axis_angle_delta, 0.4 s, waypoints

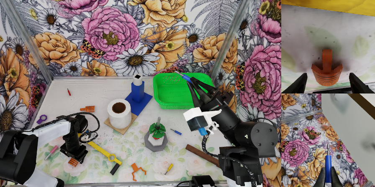R 171 -196 547, 66 62 42, -10 -48 87, 11. L 167 266 19, -24 11 -96, -45 -89 1, 73. Camera -145 -50 876, 65 -1 -76, -2 -100 0

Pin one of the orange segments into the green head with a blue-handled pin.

right position: 0.0 0.0 0.0; rotation: -0.32 0.11 0.94 0.1; gripper: 0.0
left position: 0.4 -0.1 -0.3; rotation: -0.21 -0.73 -0.66 1.0; gripper: 7.4
